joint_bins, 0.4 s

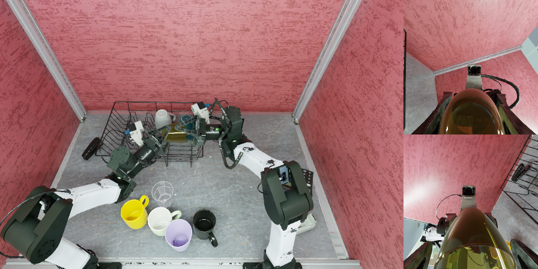R joints 21 107 75 34 -70 70, 387 11 283, -1 100 0, 35 0 -94, 97. L joints -28 90 42 61 14 -79, 389 50 281, 73 -66 20, -30 -5 95, 63. Camera -107 -58 879, 63 -1 -78, 0 -100 1

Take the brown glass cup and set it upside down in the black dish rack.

128 128 128 128 128 129 255 129 129 128 130 131 127 56
